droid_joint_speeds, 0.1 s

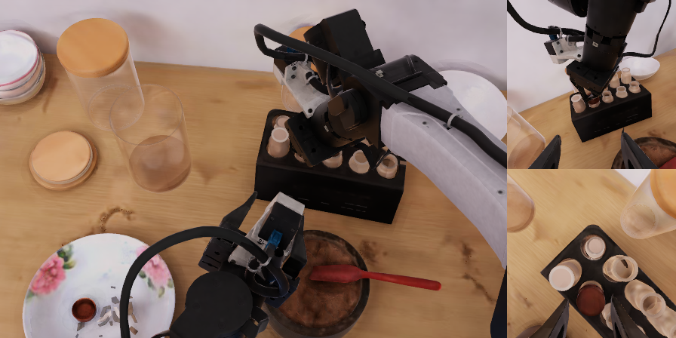R joints 16 110 91 -46 -4 -9, 444 -91 128, 39 19 -90, 44 -90 0, 38. L joints -45 76 28 37 -13 11, 312 -21 191, 84 -51 -18, -54 -81 -23, 54. Camera 41 42 799, 48 -7 -88, -14 -99 0

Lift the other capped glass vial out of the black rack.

[0.00, 0.00, -0.09, 0.11, 0.00, 0.00, 0.59, 0.00, 0.00, 0.00, 0.00, 0.00, 0.00, 0.41]
